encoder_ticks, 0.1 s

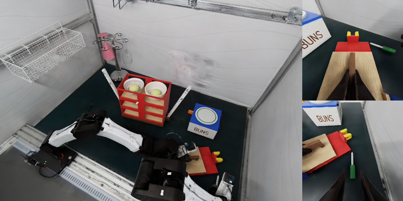R joints -79 69 24 -31 -50 -72, 164 -464 68, 78 0 -63, 1 -100 1, 37. L joints -71 144 104 8 -11 -8, 246 -311 45, 45 -73 -52, -85 -53 2, 12. Camera -134 -299 817, 61 30 -73, 44 -90 0
1144,2831,2327,1691,1478,1225,37,1242,3685,3230,2136,1926,1958,12

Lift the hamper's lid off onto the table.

1144,2831,2327,1691,1478,1225,38,1240,3705,3226,2178,1877,1944,0
